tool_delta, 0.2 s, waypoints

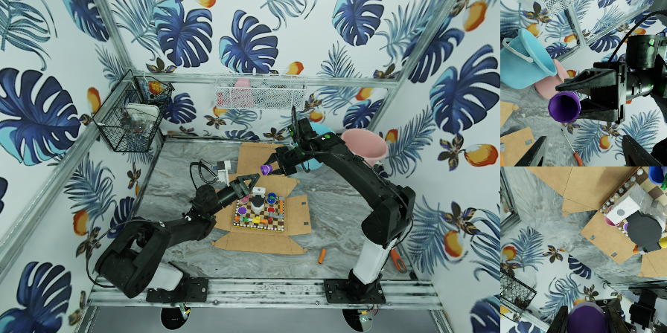R 89 597 495, -66 73 15, 35 48 -80, 34. L 30 588 440, 81 -14 57, 18 -86 -47, 66. Camera 854, 2 76 64, 100 -3 0

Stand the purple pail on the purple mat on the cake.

R497502496499499500495 L498489498503502499501
